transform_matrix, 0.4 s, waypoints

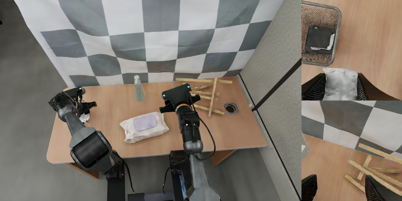R 234 -153 236, 80 1 -60, 18 -96 22, 59. L 235 286 151, 29 -1 -96, 26 -96 8, 37. Camera -186 -31 913, 52 -1 -85, -6 -100 -3
right matrix: 0.568 0.181 0.803 0.234 0.287 -0.958 0.012 -0.153 0.771 0.224 -0.596 0.236; gripper: 0.059
left matrix: 0.923 0.256 0.286 0.235 0.269 -0.963 -0.007 0.286 0.273 0.083 -0.958 0.151; gripper: 0.037

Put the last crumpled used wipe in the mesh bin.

right matrix: 0.568 0.180 0.803 0.234 0.288 -0.957 0.011 -0.153 0.771 0.225 -0.596 0.236
left matrix: 0.976 0.131 0.172 0.292 0.128 -0.991 0.029 0.343 0.174 -0.006 -0.985 0.149; gripper: 0.030
